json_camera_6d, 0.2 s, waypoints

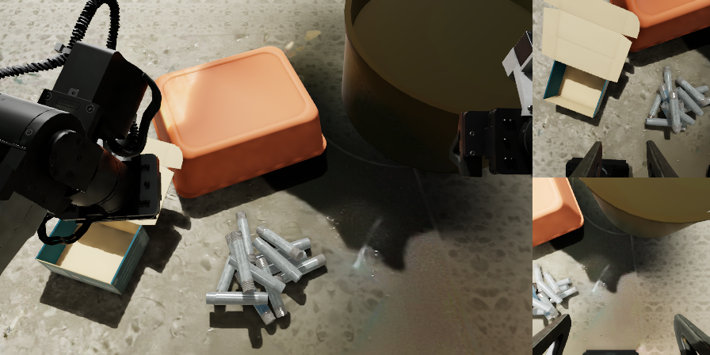R 274 -29 499, -1 6 100, 100 1 1, 94. L -167 27 524, -2 20 98, 100 -6 4, 40. Camera 720, 1 -51 -86
{"right": {"position": [0.274, -0.029, 0.499], "rotation": [0.013, -0.998, 0.062, 1.000, 0.014, 0.010], "gripper": 0.094}, "left": {"position": [-0.167, 0.027, 0.524], "rotation": [-0.066, -0.977, 0.202, 0.998, -0.061, 0.035], "gripper": 0.040}}

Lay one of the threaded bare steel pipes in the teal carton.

{"right": {"position": [0.274, -0.029, 0.499], "rotation": [0.013, -0.998, 0.062, 1.000, 0.014, 0.010], "gripper": 0.094}, "left": {"position": [-0.098, 0.070, 0.558], "rotation": [-0.176, -0.960, 0.220, 0.982, -0.157, 0.100], "gripper": 0.038}}
